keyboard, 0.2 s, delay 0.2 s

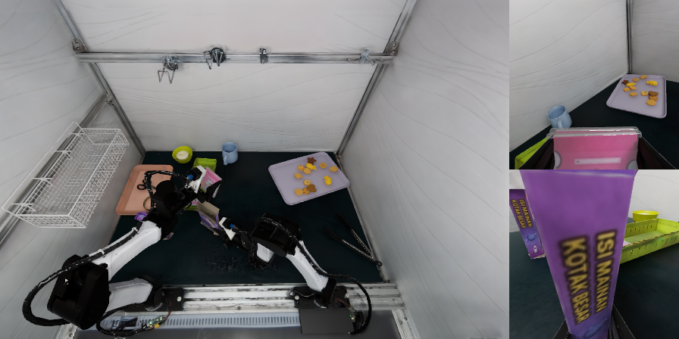R -145 880 389, -84 11 53, 54 0 84, 26. L -155 641 485, 64 6 77, 75 20 -64, 72. Camera 927, 1 78 63, 100 -1 0

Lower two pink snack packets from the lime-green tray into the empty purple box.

R> x6 L> a8 f4 s23 i2 q1 l4 x3
